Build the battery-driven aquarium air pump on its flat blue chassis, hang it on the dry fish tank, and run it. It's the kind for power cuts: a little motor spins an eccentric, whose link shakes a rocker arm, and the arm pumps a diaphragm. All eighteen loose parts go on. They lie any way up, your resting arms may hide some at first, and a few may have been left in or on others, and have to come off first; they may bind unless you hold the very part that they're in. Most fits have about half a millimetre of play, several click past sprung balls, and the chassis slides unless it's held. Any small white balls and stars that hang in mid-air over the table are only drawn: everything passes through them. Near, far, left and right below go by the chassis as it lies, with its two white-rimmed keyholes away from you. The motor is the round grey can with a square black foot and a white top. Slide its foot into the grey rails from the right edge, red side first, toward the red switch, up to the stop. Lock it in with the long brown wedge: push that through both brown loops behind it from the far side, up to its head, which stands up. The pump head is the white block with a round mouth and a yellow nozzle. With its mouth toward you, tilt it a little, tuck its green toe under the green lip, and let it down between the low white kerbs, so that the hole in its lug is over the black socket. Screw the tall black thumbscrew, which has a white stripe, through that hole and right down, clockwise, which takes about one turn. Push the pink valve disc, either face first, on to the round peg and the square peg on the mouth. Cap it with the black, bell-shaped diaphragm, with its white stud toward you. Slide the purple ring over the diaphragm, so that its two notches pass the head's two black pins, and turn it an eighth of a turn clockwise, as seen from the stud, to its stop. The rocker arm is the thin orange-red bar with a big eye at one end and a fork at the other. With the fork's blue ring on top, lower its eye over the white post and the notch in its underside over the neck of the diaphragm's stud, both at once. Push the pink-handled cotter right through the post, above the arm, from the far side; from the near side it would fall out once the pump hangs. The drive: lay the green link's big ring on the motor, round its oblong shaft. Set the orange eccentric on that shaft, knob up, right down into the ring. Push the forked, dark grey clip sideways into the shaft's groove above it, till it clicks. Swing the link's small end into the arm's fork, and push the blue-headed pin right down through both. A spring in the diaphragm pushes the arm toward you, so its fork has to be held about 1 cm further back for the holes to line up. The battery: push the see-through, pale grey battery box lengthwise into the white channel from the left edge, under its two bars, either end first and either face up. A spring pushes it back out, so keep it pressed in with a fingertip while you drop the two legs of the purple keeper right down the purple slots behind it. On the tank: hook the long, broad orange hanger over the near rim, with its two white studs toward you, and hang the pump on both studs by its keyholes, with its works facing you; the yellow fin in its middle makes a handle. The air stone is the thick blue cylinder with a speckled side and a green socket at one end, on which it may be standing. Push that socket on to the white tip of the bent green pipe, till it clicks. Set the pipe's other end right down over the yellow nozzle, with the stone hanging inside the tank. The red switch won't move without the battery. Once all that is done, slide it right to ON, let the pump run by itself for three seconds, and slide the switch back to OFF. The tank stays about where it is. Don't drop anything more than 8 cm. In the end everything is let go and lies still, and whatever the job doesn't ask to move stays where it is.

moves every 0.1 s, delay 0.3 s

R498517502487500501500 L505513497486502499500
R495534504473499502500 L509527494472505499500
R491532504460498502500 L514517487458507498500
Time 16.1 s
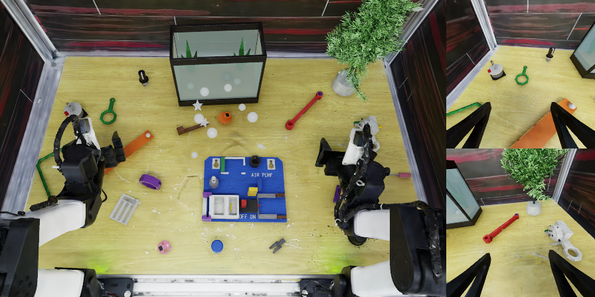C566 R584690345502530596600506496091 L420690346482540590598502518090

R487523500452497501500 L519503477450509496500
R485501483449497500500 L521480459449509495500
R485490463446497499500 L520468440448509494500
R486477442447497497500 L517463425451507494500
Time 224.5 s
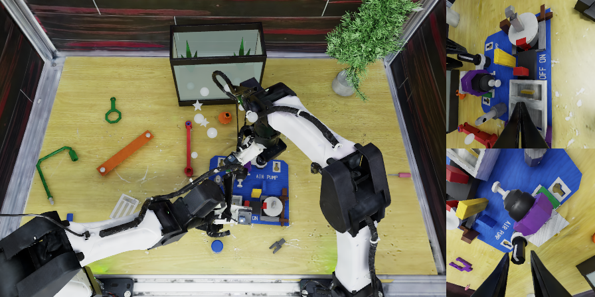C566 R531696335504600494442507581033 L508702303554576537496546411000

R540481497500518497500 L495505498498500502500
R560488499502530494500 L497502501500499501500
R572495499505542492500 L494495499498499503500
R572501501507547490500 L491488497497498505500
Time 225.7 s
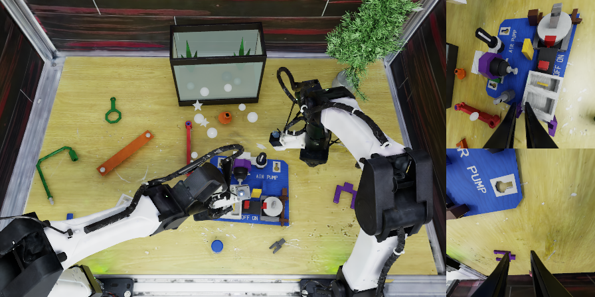C566 R568698333516598490530504595033 L504694310543582537522530407014

R544497507523549487500 L474494519474456500510
R544495507524548487500 L473494519475456500507
R544494506525548486500 L472496516476455501500
R544493507526548486500 L471498513476455502500
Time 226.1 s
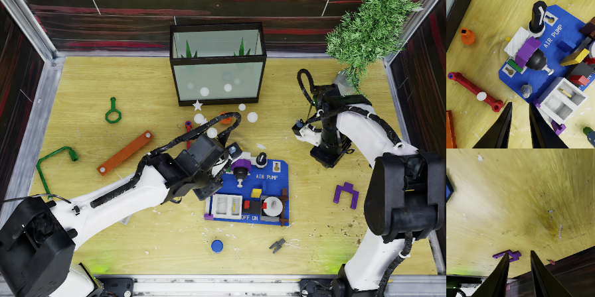C566 R581701334524597493570488570033 L498693321528590532561509421026

R543492506528548486500 L471501510477456504500
R543491505529547486500 L471502510477457505500
R542490505530547486500 L473504508480462505500
R542489505531547486500 L476506507482467505500
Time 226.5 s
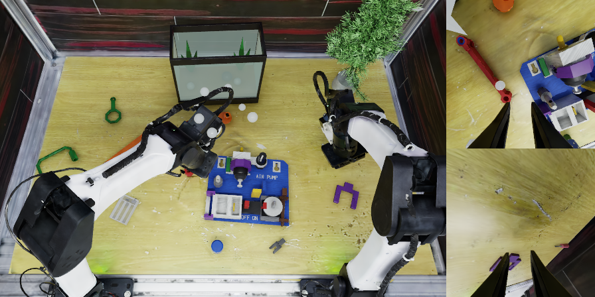C566 R592703333533594497591470528033 L490694330514597522589497455031

R542488505532546485500 L482508502486476505500
R542487503532546485500 L488509501489483504500
R542485502533546485500 L493503497492490502500
R542484501534545485500 L496497497495495501500
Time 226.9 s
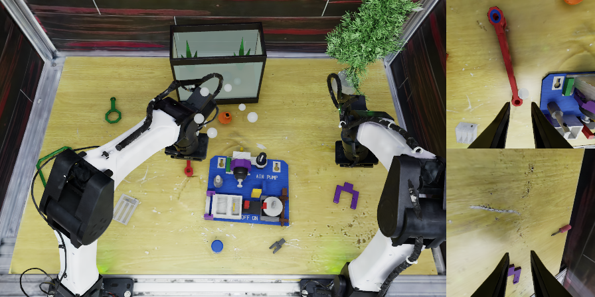C566 R602705333542591500589459479033 L483699336503600508600498492031

R541483500535545484500 L498491498497497500500
R541482499536544484500 L499489499
R540481498536543483500 L499490499
R539481496536542483500 L498491498
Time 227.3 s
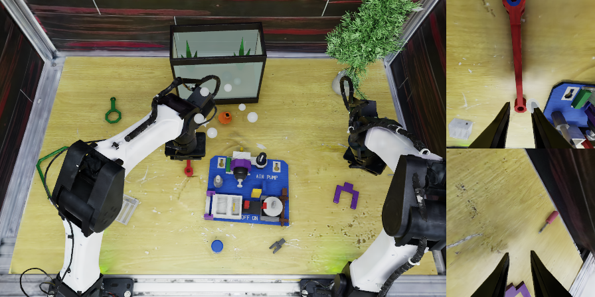C566 R611706331551586500566461435033 L481703336499600501600501502031

R536481496533538484500 L498493498
R533482495530534484500 L498496499
R527484495524526486500 L499497499
R523487495518520488500 L500497500
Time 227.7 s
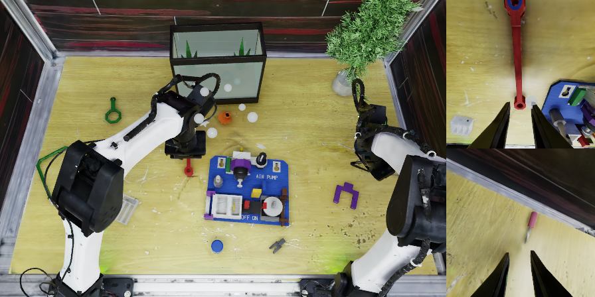C566 R620706330560580500530478407033 L481701336500600500600500503031

R518487496512513490500 L501498501
R515487497508508491500
R512488497505505492500
R511488497504504493500
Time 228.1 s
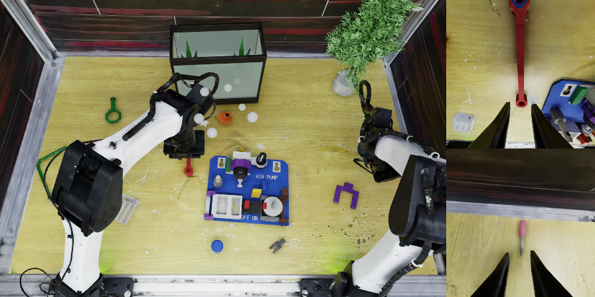C566 R625706329565576500506494400033 L480701336499600499600501503031

R511488497503504493500
R511488496503503493500
R510489497503503494500
R507490498503502495500
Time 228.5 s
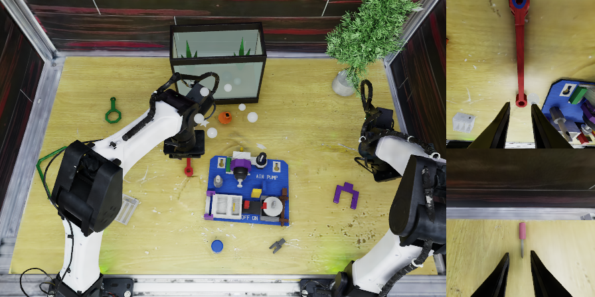C566 R626705329566575500503498400033 L480700336499600499600501503031

R504492501502501497500
R501495501
hold
hold
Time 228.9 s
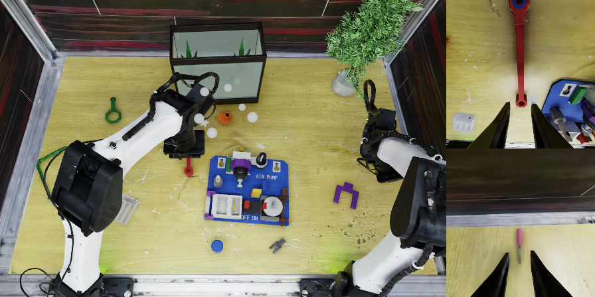C566 R628703328570572500500500400033 L480700336499600499600501503031

hold
R505506500 L501508499
R511511500 L502516497501499499500
R511512500 L502517496
R510516500 L501520495
R508518501497497501500 L501518497
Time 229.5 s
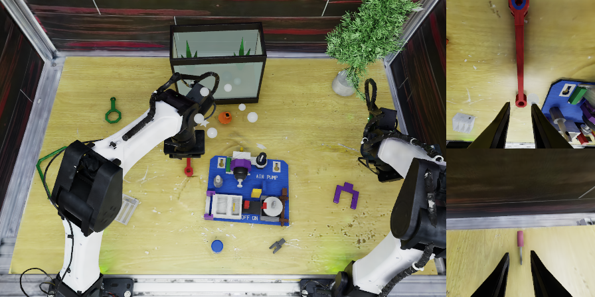C566 R629702328571571500499501400033 L480701336500600500600500503031

R506520500497496502500 L501518498
R506521499496497502500 L500518496
R504520500496497503500 L499518496
R503520502496497503500 L499520495
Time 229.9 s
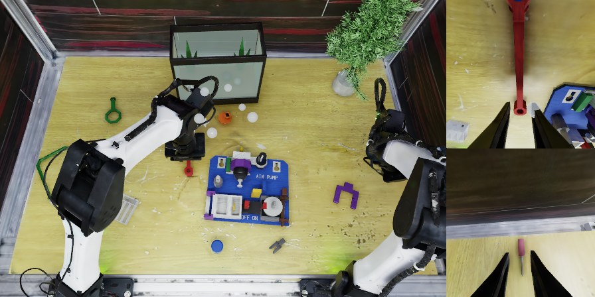C566 R633703328572569501497504400033 L481705336501600500600499505031

R501518501496497503500 L498519494
R502519501497497503500 L499516494497500502500
R503520501497497503500 L498514494497500502500
R503521500497497503500 L498513494497500502500
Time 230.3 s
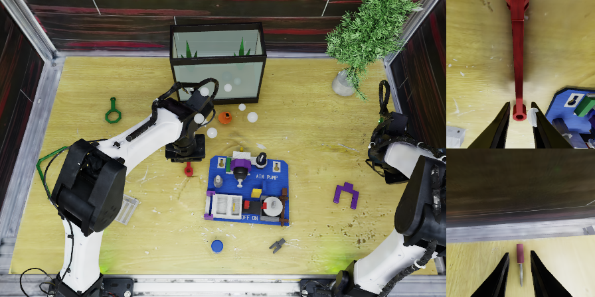C566 R635705328572569500498503400033 L481707336501600501600498505031

R500520500496497504500 L498511494
R498517501496497504500 L498511494
R497516501497497504500 L498510494
R497515502497497504500 L498507495
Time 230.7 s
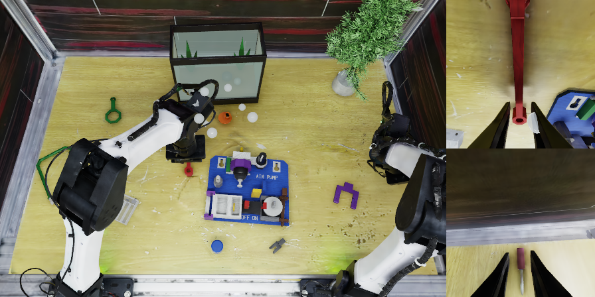C566 R637706328573568501498504400033 L481708336501600501600499505031

R497515501497497504500 L499503497
R497513500497498504500
R498508501498499502500
R499503501
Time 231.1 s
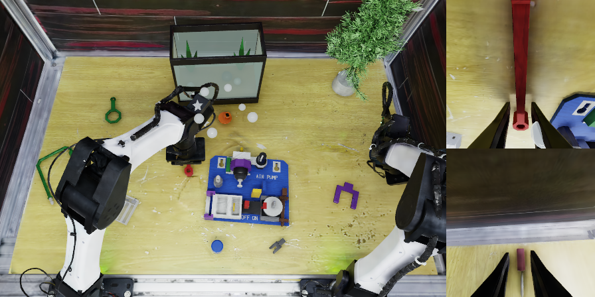C566 R637707328572569501499502400033 L480711335500600499600500505031

hold
R500498502
R500498501
R500498502
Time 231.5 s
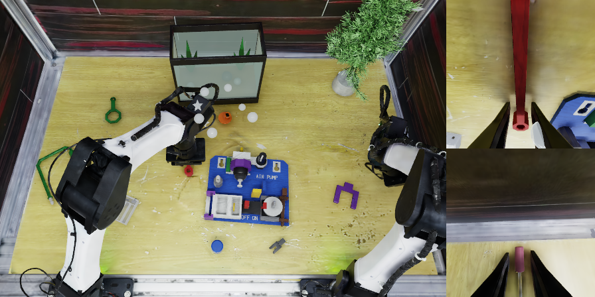C566 R636710327570571500500500400033 L480711335500600499600500505031

R501498502
R501498501
R501498501
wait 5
R500500499500500500472 L500500500500500500469
R500500500500500500472 L500500500500500500469
R500500500500500500488 L500500500500500500488
